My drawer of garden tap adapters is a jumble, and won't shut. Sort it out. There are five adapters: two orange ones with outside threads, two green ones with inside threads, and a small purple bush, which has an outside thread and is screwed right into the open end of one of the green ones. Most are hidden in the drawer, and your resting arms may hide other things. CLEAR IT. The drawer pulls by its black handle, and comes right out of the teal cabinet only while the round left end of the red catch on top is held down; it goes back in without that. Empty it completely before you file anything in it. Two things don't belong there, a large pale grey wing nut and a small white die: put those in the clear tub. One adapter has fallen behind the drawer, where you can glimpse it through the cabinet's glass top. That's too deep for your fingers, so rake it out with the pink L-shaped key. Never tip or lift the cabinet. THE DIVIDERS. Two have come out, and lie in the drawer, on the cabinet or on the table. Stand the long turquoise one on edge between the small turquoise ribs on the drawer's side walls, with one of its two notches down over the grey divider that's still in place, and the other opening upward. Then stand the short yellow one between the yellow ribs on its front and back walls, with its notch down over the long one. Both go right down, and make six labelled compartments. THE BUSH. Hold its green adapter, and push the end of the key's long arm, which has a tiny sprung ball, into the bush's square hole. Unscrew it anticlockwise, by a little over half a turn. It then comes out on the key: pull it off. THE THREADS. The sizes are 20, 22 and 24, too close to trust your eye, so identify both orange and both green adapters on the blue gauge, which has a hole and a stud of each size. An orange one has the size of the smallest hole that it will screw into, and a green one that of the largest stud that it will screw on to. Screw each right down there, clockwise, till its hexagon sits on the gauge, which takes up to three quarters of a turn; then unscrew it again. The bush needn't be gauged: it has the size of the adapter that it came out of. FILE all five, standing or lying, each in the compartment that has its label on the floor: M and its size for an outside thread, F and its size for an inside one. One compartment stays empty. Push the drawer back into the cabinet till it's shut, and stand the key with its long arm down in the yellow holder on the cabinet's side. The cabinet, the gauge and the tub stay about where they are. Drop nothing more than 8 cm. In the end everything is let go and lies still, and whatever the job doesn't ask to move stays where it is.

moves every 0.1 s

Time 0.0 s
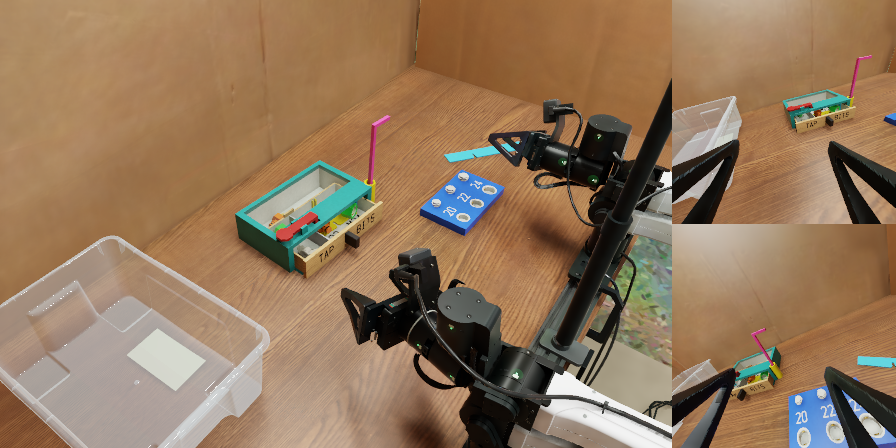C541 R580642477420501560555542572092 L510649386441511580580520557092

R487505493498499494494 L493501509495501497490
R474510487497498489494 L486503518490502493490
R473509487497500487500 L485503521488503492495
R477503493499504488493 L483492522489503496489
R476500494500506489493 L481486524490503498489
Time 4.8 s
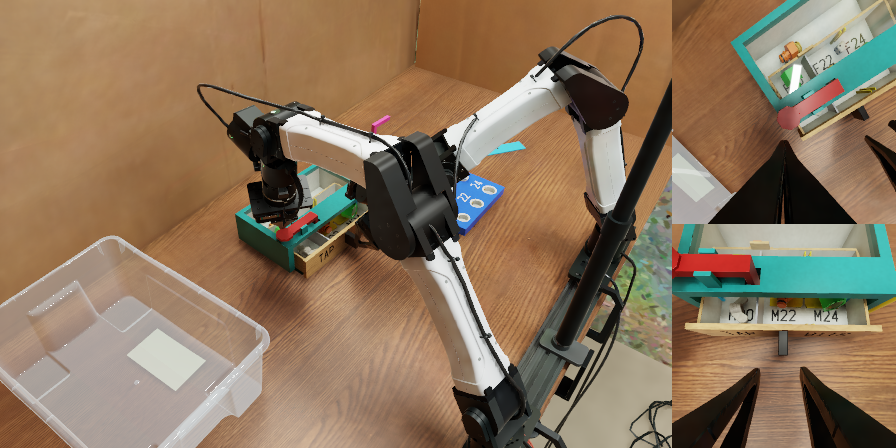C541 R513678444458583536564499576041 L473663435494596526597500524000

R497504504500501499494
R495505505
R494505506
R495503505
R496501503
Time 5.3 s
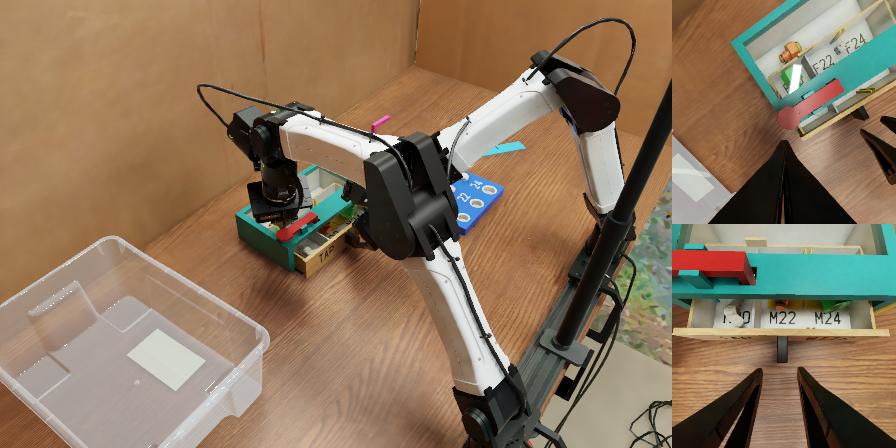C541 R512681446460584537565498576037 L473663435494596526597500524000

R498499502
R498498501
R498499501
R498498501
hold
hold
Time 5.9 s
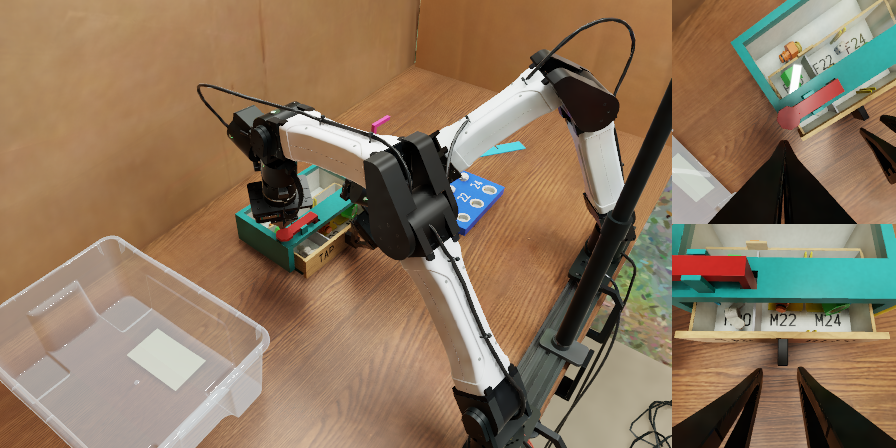C541 R511680446459584537565498576037 L473663435494596526597500524000

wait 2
R499504502
R497507503
R496510504
R496511504
R496510504
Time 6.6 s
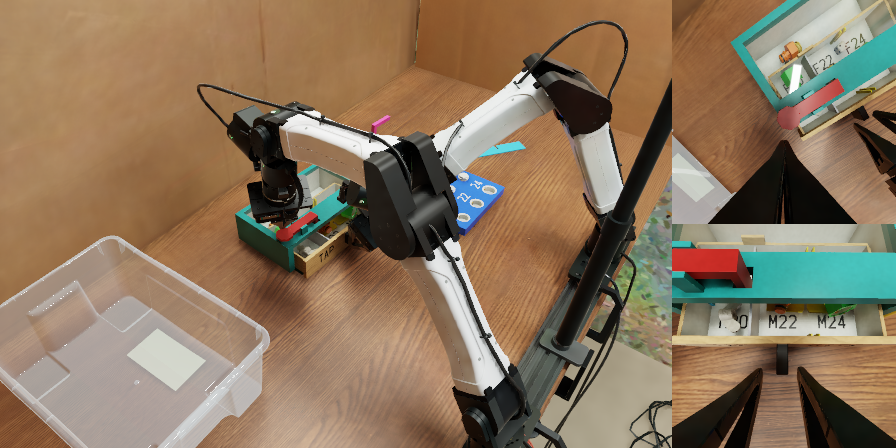C541 R510683448459584537565499576037 L473663435494596526597500524000

R495509504
R495509504
R496508503
R497507503
R497506502
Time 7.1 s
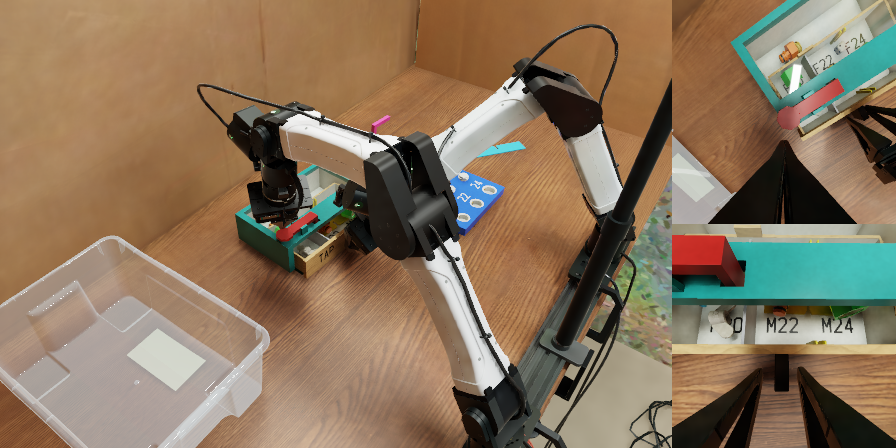C541 R508687449459584537565498576037 L473663435494596526597500524000

R497507503
R497507502
R498505502
R499502501
hold
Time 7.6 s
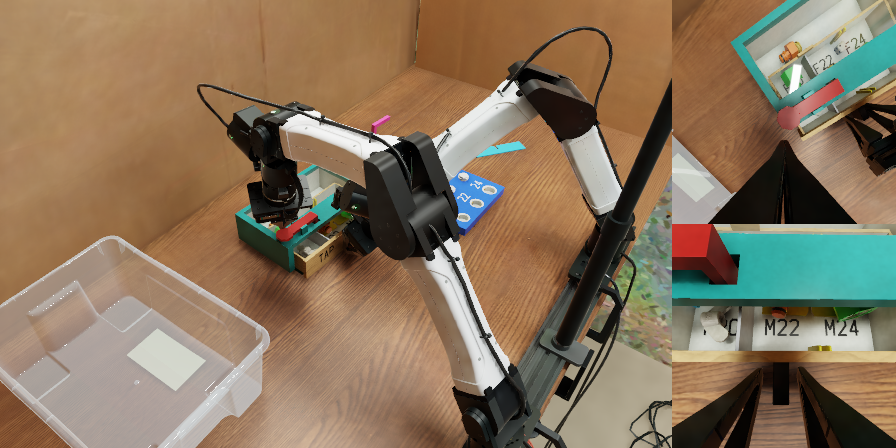C541 R507689450459584537565498576037 L473663435494596526597500524000

hold
hold
R500500499500500500464
R500500499500500500464
R500500499500500501488
R500500498501500500489
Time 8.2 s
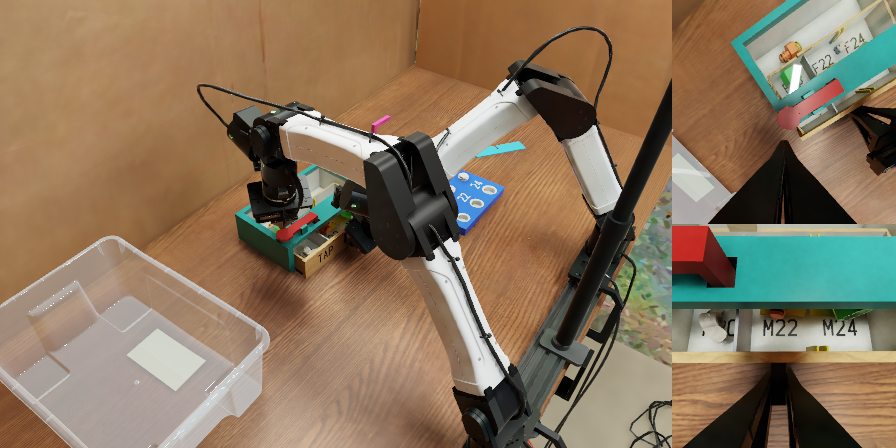C541 R507689451460584537566499575012 L473663435494596526597500524000

R500500498501500500489
R500500499501500500489
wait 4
L500507506
L500515511
L500514511
L503515510
L503512510
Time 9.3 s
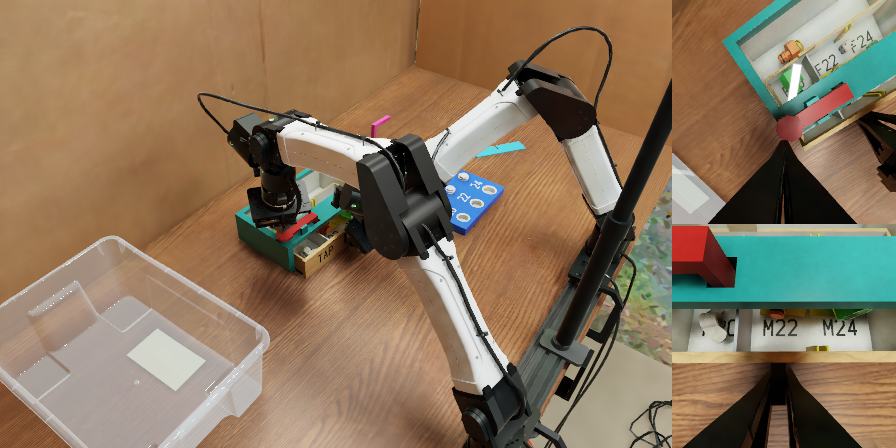C541 R507689451460584537566499575012 L473668437494596526597500523000

L503513509
L505512505
L506514502
L506516500498499498500
L507519498497499498500
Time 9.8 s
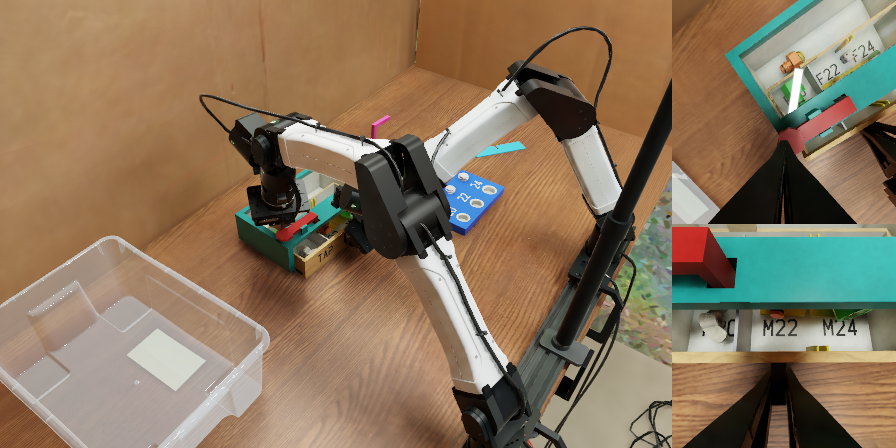C541 R507689451459584537566499575012 L471669440492595529597501524000

L508518497497499497500
L508518497497499497500
L507517498497499498500
L507517498497500498500
L508516497497500497500
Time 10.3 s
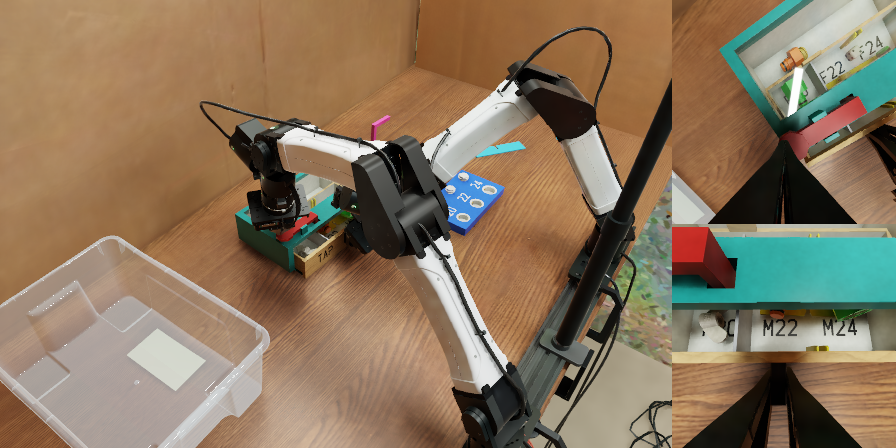C541 R507689451459584537566499575012 L471672440492596528597501524000

L508514497497500497500
L508513497497500497500
L508513497498500498500
L508513497498500498500
L508512497497500497500
L508508497498500498500
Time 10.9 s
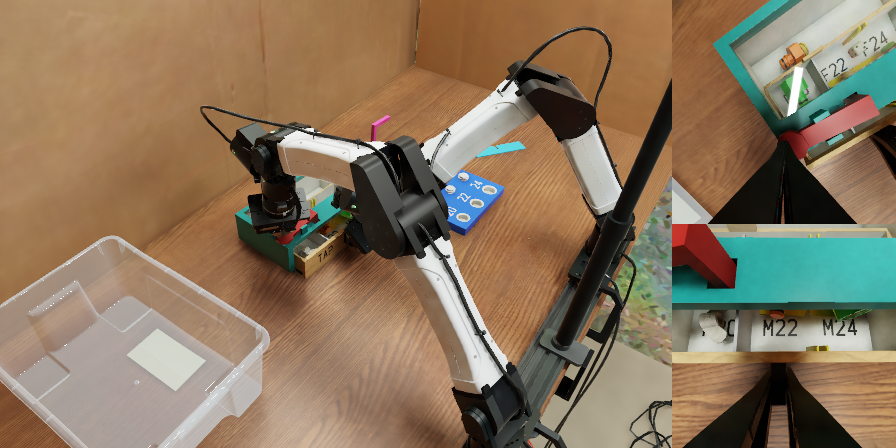C541 R507689451459584537566499575012 L472674440492596528597501524000

L506506498
L505505499
L504502500
L504502500
R504497498 L504502500
R509495496499499500490 L503502500
R513496492 L504502500
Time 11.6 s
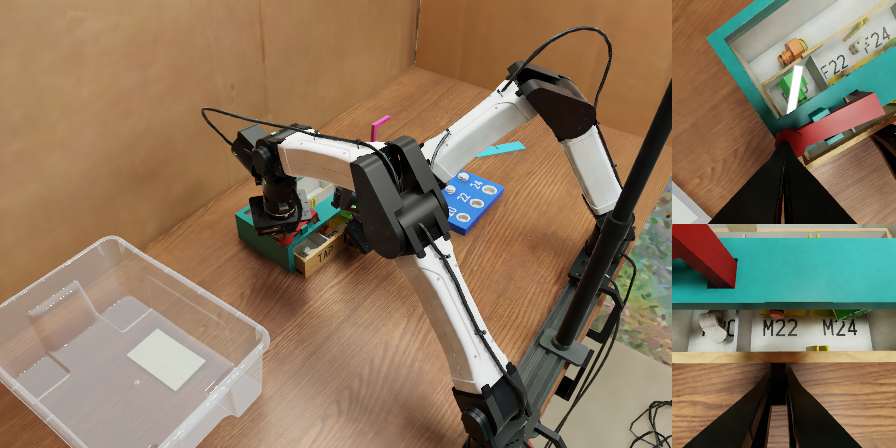C541 R507689451459583537566498575012 L472674440493596527597500524000

R517496489 L503502500
R522496485 L504502500
R524497481 L504502500
R526497479 L503502500
R527498478 L503502500
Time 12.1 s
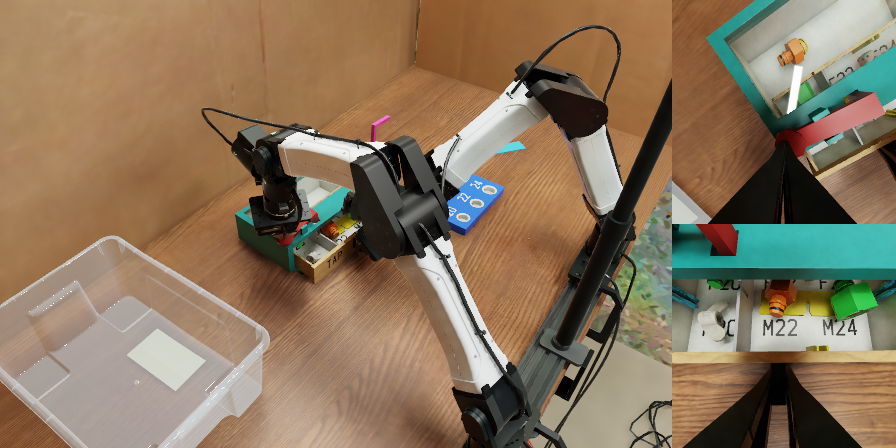C541 R513689446459582539566498575012 L472674440493596527597500524000

R526498478 L504502500
R524498480 L504502500
R521499482497498499490 L504502500
R517498486497498499490 L504502500
R516498487498498499490 L503502500
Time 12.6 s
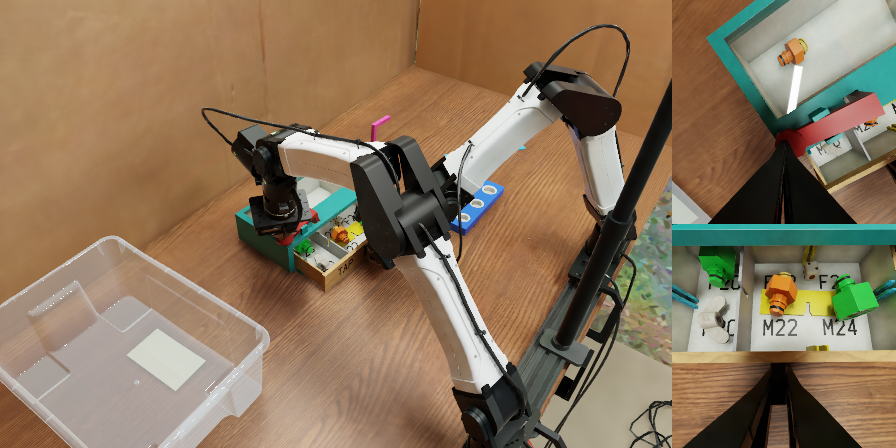C541 R517689442459582539567498574012 L472674440493596527597500524000

R516498487498498499490 L504502500
R517498486498497499490 L504502500
R517498486498497498490 L503502500
R517498486498497498490 L503502500
R515498487498497498490 L504502500
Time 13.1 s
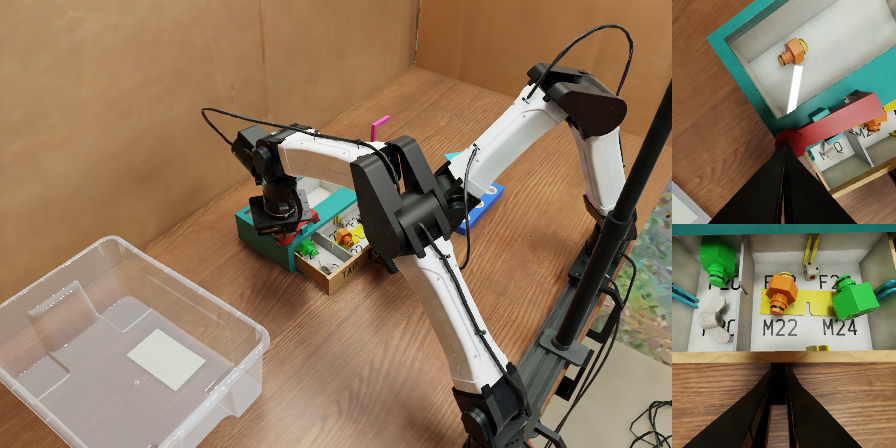C541 R519690439458582540568499574012 L472674440493596527597500524000

R514498489498497498490 L504502500
R512498491498496498490 L503502500
R512498491497496498490 L503502500
R512498492498496498490 L504502500
R512498492498496498490 L503502500
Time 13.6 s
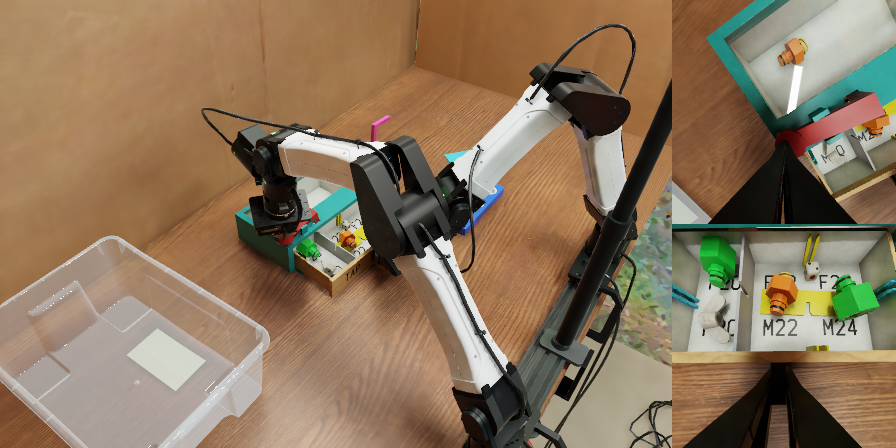C541 R521690438458582539567499574012 L472674440493596527597500524000

R508498493498497498490 L503502500
R504498496498498499490 L504502500
R501498497 L504502500
R500499498 L504502500
R499499498 L503502500
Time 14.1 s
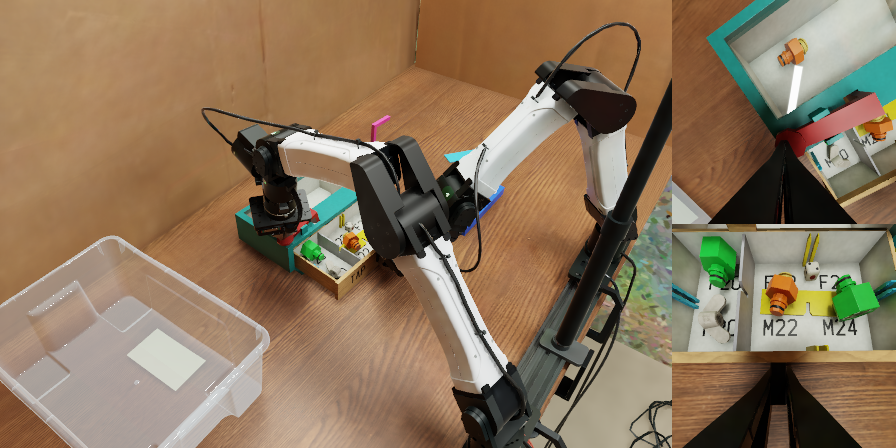C541 R523689437459583538566498575012 L472674440493596527597500524000

R499499498 L504502500
R499499498 L503502500
R499499498 L504502500
R498499498 L503502500
L504502500
L503502500
L503502500
L503502500
L504502500
L503502500
L504502500
L504502500
L504502500
L504502500
R501499497 L503487498499498499500
R504499495 L502472496499496498500
R507499493 L500457498500494499500
R508500493 L492456505504495503500
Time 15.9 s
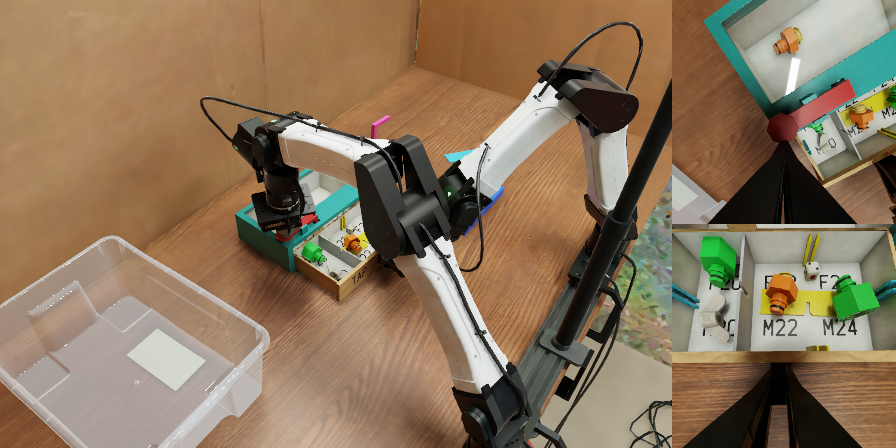C541 R524689436459584536565499576012 L475669437497598522596497528000

R511501493 L492458496504491504500
R513501492 L495460484502488503500
R515500491 L495451475502485504500
R512500495 L493450479505487506500
R513500496502503501490 L493456472506485507500
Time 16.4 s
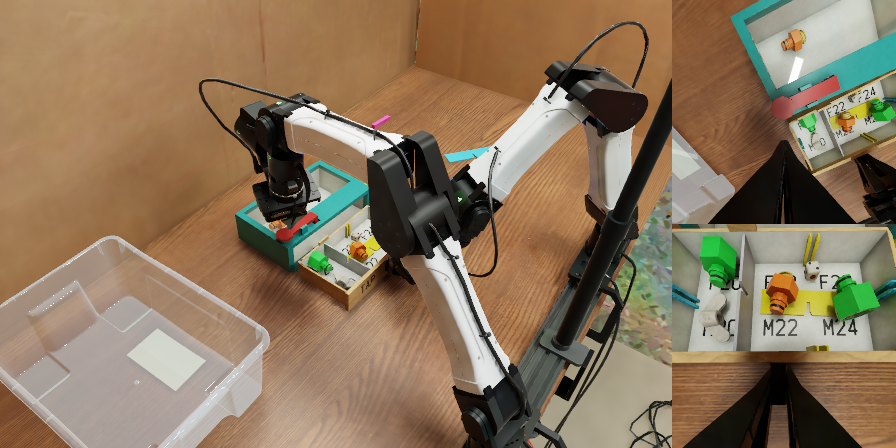C541 R527689431459584534563499578012 L477661432495598520592497538000

R515500495502503501490 L493468461504483505500
R518500494502504501490 L491475455503481505500
R519500494502504502490 L490475454503481506500
R519500495502504502490 L492474454504481506500
R519500495503505502490 L493473453504481506500
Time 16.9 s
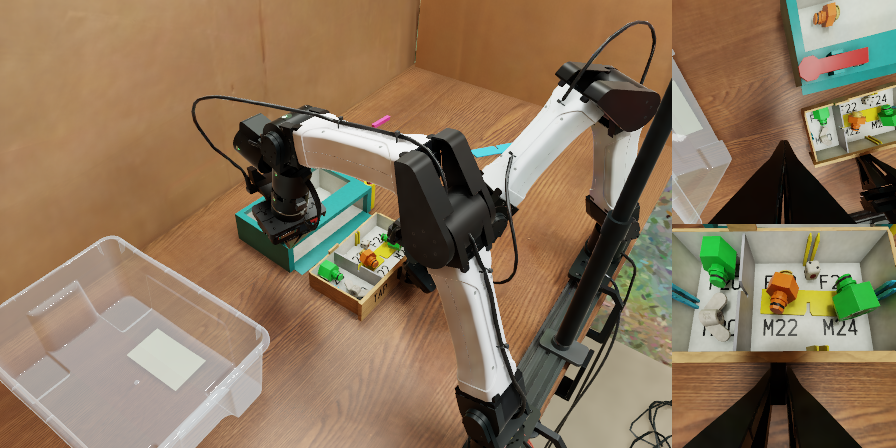C541 R533689425459585533562499579012 L478658415491598517582497557000

R514500499503505502490 L492475467504486506500
R514500499503506502490 L492477467503486506500
R516500499503506502490 L493479463503485506500
R519500496503505503490 L494478454503483506500
R515500500503505503490 L492477467504487507500
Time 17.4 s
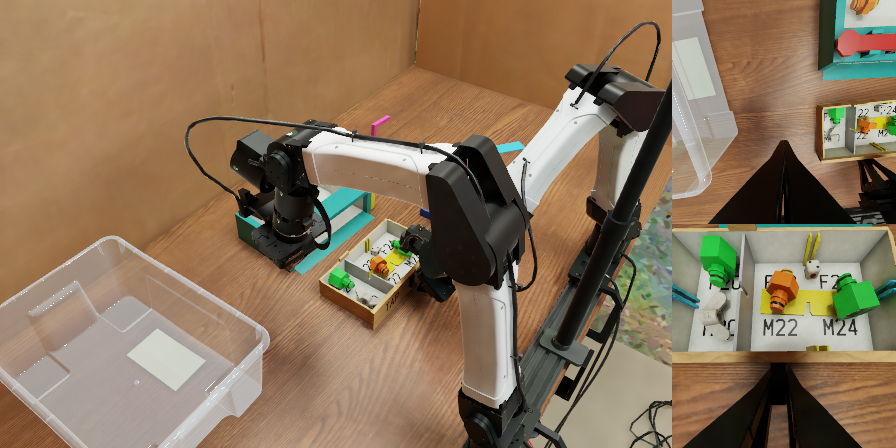C541 R538689420459585533561499579012 L479656400487598515571498571000

R514500501503505503490 L493477467504487507500
R515500501503506502490 L495480463503486506500
R517499498503506502490 L495480453502483505500
R513499501503506503490 L494479466503487506500
R512500502503505503490 L496480466502487506500
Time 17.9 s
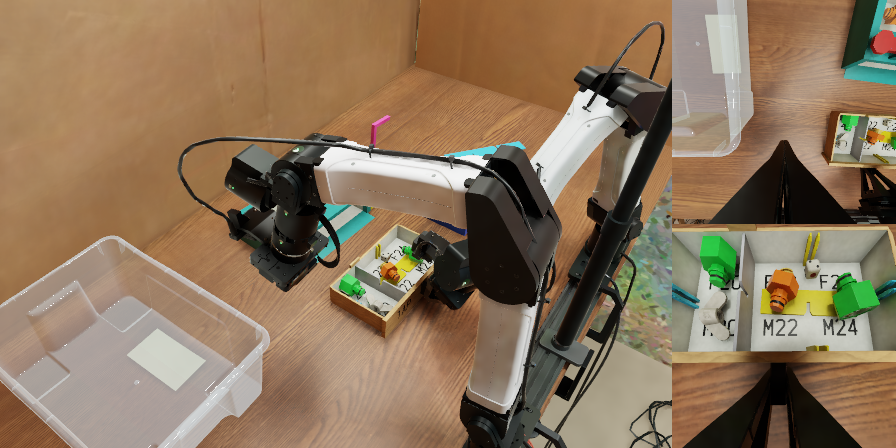C541 R542689416459585533562499579012 L479653387483598514558499581000

R513500502503505503490 L498483461502486505500
R515500500503505503490 L498482452501483505500
R512500502503505503490 L498482464501487505500
R510500503503505503490 L499483465501487505500
R511500503503506503490 L500485461501486505500
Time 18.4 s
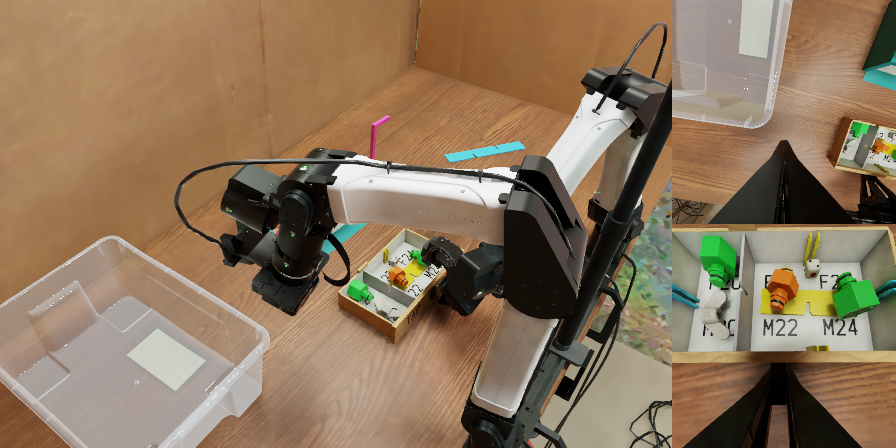C541 R546689413459585533562499579012 L479651375480597511546499589000

R512500502503505503490 L500484454501484504500
R510500504503505503490 L499483464501488505500
R508500506503505503490 L499485470500490505500
R507500506503505503490 L501487473500491504500
R507500507503505503490 L501487473500491504500
